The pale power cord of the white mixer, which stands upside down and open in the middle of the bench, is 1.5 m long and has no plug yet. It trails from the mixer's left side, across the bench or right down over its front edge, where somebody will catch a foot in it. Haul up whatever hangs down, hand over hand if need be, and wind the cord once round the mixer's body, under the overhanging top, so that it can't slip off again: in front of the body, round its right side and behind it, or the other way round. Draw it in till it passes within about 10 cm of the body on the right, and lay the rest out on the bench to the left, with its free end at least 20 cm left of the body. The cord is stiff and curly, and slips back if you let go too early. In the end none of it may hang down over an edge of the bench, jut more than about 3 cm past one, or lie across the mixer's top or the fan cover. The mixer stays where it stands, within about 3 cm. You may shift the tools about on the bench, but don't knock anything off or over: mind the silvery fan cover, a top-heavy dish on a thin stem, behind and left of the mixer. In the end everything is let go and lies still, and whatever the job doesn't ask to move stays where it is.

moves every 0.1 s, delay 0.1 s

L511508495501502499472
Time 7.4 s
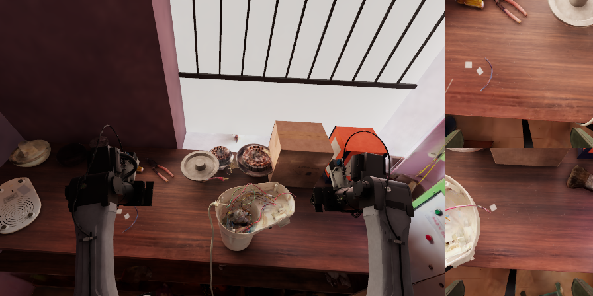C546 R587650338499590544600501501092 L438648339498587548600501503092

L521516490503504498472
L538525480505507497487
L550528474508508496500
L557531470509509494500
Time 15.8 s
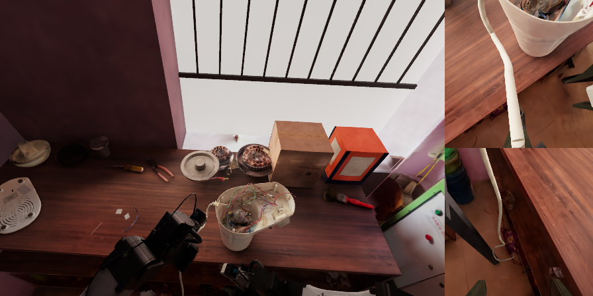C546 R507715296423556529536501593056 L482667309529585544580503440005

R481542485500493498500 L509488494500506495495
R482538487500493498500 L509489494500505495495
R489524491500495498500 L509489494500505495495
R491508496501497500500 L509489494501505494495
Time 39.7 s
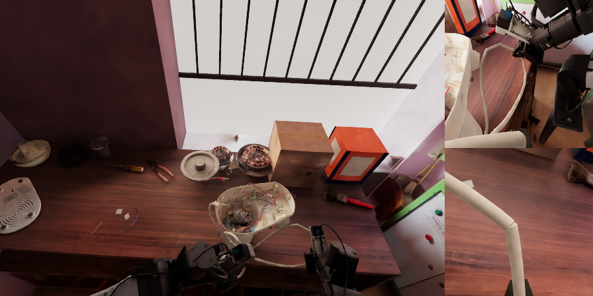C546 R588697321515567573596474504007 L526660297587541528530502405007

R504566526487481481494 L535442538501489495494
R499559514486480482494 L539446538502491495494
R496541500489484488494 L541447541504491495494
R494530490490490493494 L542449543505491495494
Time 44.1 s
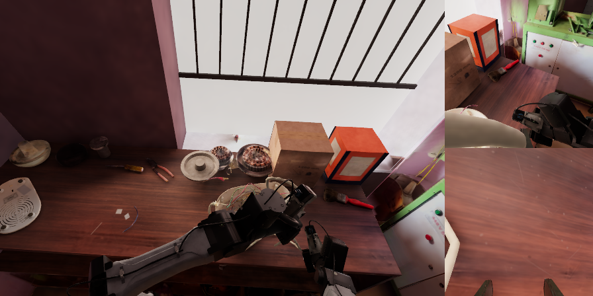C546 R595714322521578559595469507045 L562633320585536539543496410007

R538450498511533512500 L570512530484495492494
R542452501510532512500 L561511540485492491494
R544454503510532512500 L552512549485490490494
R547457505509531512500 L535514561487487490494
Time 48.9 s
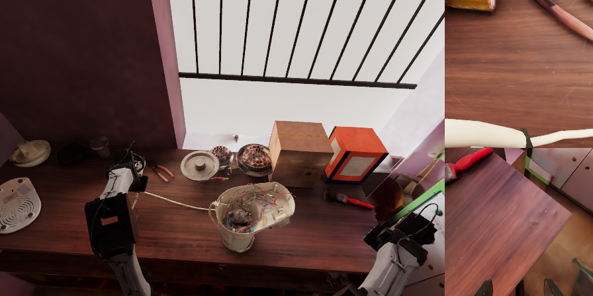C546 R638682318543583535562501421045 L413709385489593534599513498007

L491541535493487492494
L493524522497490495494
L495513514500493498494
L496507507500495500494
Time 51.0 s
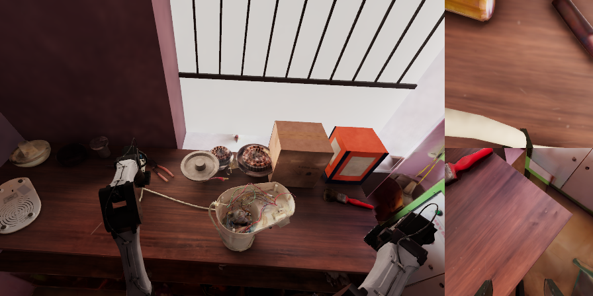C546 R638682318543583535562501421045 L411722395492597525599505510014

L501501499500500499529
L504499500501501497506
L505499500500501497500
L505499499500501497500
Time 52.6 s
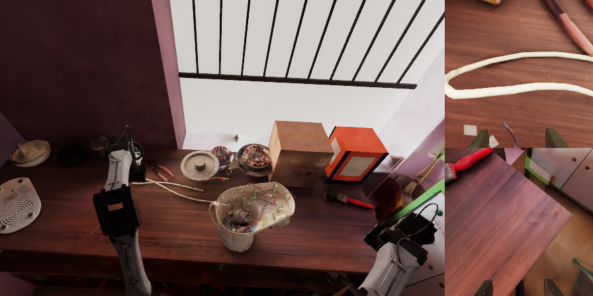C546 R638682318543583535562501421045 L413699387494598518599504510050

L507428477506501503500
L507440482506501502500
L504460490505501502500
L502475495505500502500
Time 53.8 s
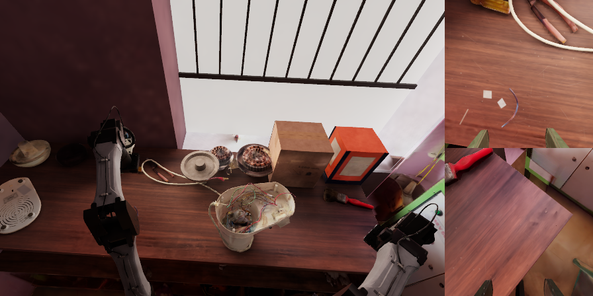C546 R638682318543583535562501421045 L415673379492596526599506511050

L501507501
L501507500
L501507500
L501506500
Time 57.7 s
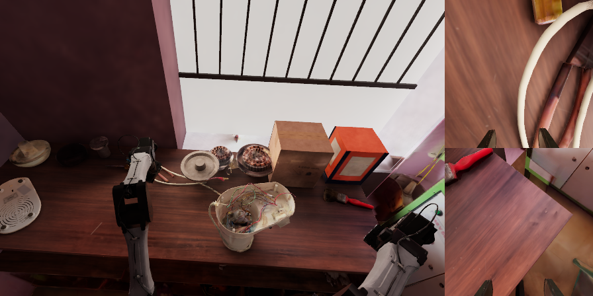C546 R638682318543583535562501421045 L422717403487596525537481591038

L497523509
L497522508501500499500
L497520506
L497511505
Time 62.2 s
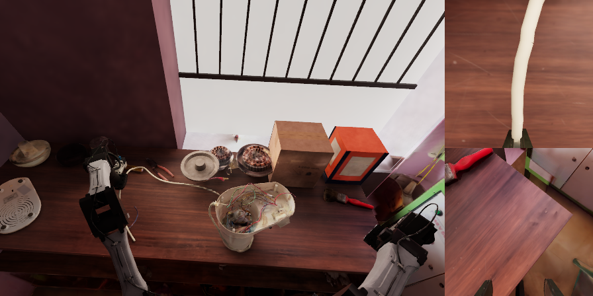C546 R638682318543583535562501421045 L390719388500598521600500498006

L497514499
L498507499
L497506500
L497506500
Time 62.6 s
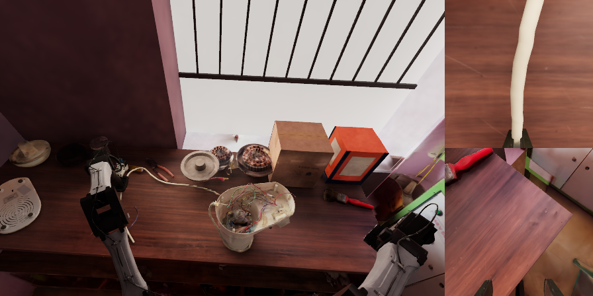C546 R638682318543583535562501421045 L390722387501598519600499497006

L497506500
L498506500
L498504500
L500502500
hold
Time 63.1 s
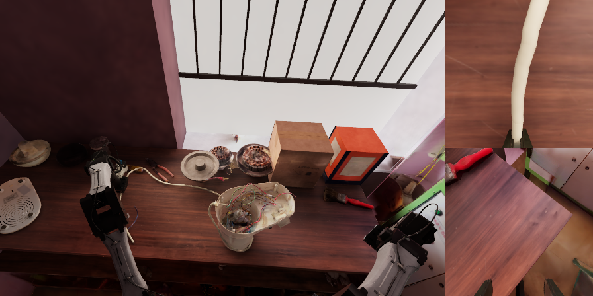C546 R638682318543583535562501421045 L389724387501598519600499497006

hold
hold
L500500501500500500526
L501500501500500500526
L500500501500500500518
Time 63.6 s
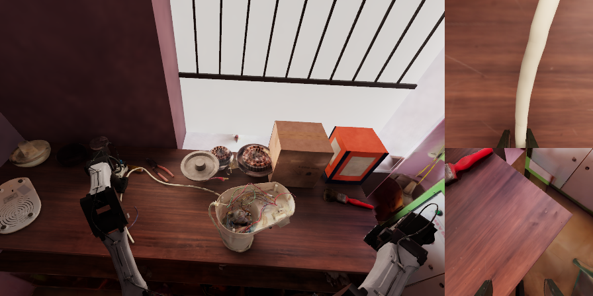C546 R638682318543583535562501421045 L389724387501598519600499497022

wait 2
L500498501
L500498502
L500498502
L500498501
L500497501
L500497501
L500498501
L500498501
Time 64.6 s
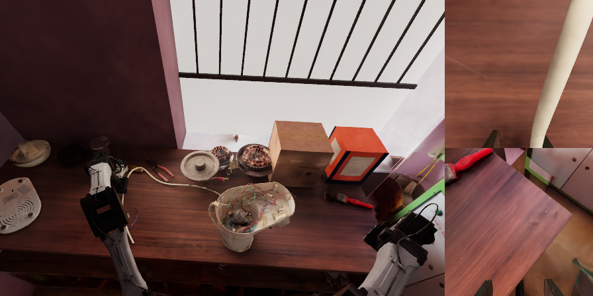C546 R638682318543583535562501421045 L389724387501598518600499497031

hold
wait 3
L502498500500500500528
L503498500500500500528
L506495500500500500514
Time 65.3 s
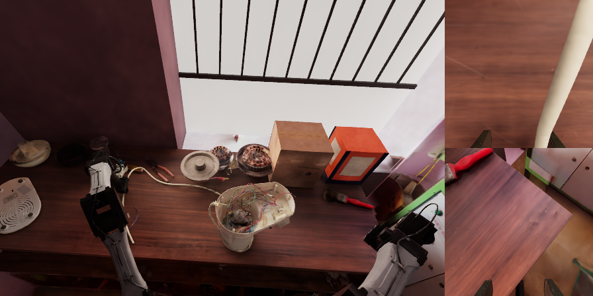C546 R638682318543583535562501421045 L389724387501598519600499497052

L509493499
L512488498
L515483496
L518474496
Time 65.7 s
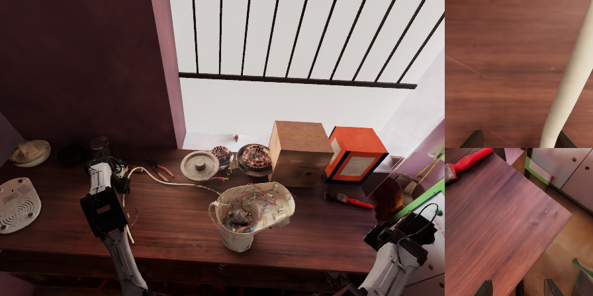C546 R638682318543583535562501421045 L389725387502598518600499497059

L518464497
L517455497
L516452495
L513451494
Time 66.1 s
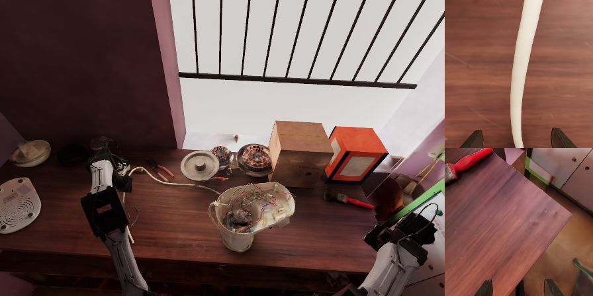C546 R638682318543583535562501421045 L394718385503599516600498497059

L511449494503499502500
L509440494504499503500
L508431494505500503500
L507425493507500505500
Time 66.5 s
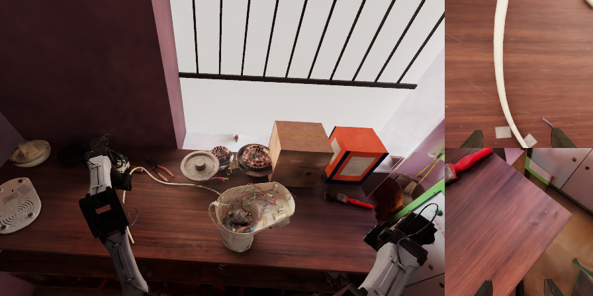C546 R638682318543583535562501421045 L397708381505599513600495498059

L507425491508500505500
L508429485509500506500
L507432482510500506500
L506442480508500505500
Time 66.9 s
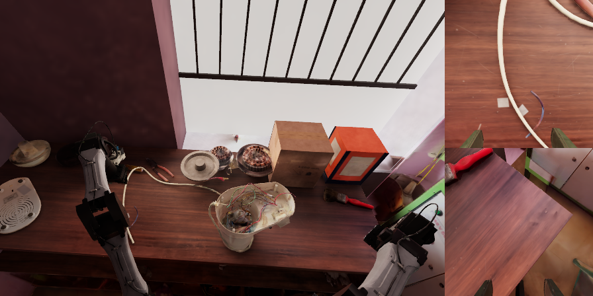C546 R638682318543583535562501421045 L399688377502598518600498498059

L507454480504500503500
L504473487
L500483494503500502500
L499488496503500502500
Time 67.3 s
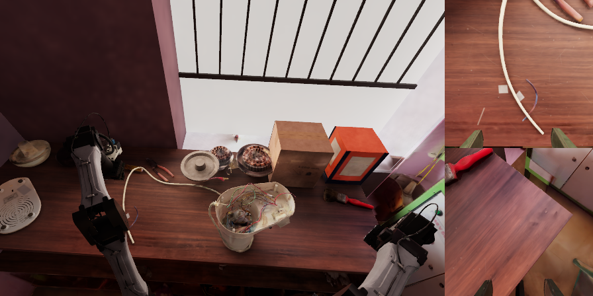C546 R638682318543583535562501421045 L401677373501598521600500497059

L499488496
L499488495
L499488496
L499489496
L500493497
L500499498
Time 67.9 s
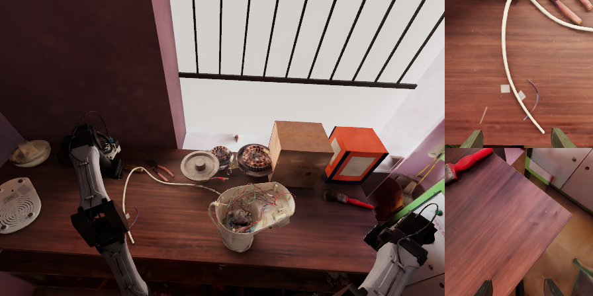C546 R638682318543583535562501421045 L401673372499597524600502497059

L500503499
L500504500
L500503500
L500503500
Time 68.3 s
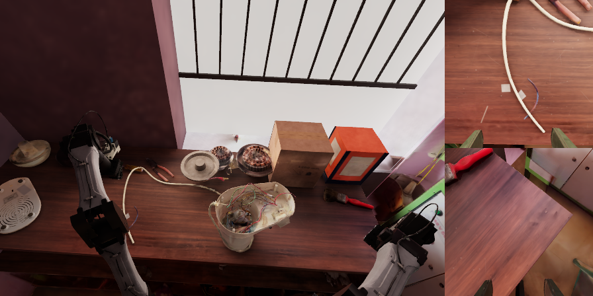C546 R638682318543583535562501421045 L401673372499597524600502497059

hold
hold
hold
hold
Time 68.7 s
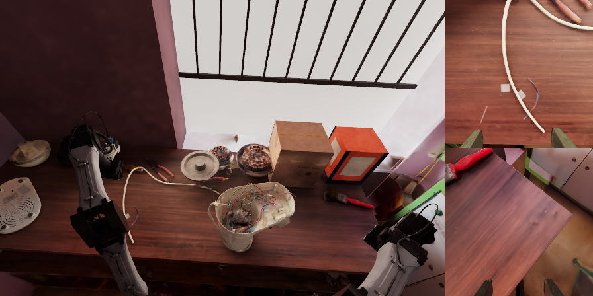C546 R638682318543583535562501421045 L401674372499597524600502497059

hold
hold
hold
hold
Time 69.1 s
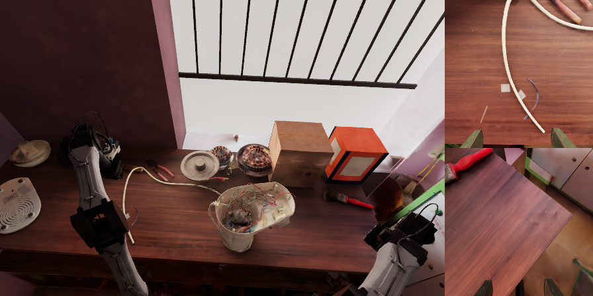C546 R638682318543583535562501421045 L401674372499597524600502497059

hold
hold
hold
hold
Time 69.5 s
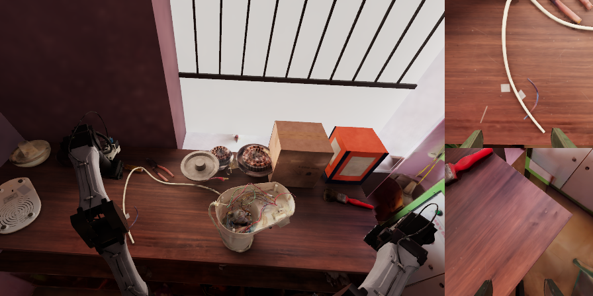C546 R638682318543583535562501421045 L401674372499597524600502497059

hold
hold
hold
hold
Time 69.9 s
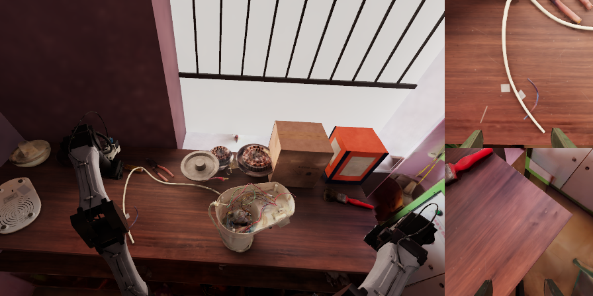C546 R638682318543583535562501421045 L401674372499597524600502497059

done
